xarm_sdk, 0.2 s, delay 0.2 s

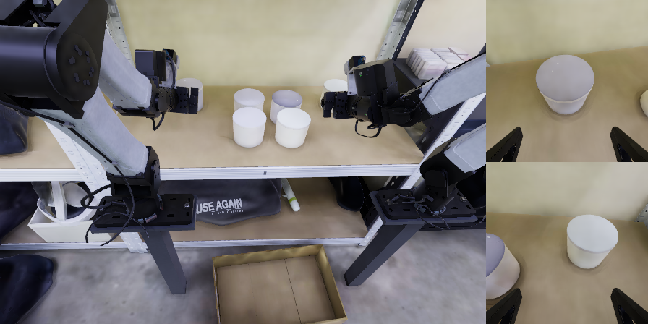R 298 -184 573, 89 4 -45, 6 -100 2, 93. L 328 271 567, 85 -14 -50, -17 -99 0, 94. Camera -314 133 970, 69 -6 -72, -5 -100 3
right.set_servo_cartesian([297.9, -184.3, 573.2, 177.0, -63.0, 6.2])
right.set_gripper_position(837)
left.set_servo_cartesian([327.8, 270.6, 566.7, -179.5, -60.1, -10.1])
left.set_gripper_position(842)

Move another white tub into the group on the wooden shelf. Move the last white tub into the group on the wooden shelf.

right.set_servo_cartesian([316.2, -206.7, 566.4, 178.2, -66.8, -4.5])
right.set_gripper_position(850)
left.set_servo_cartesian([327.9, 270.7, 566.7, -179.5, -60.1, -10.1])
left.set_gripper_position(850)
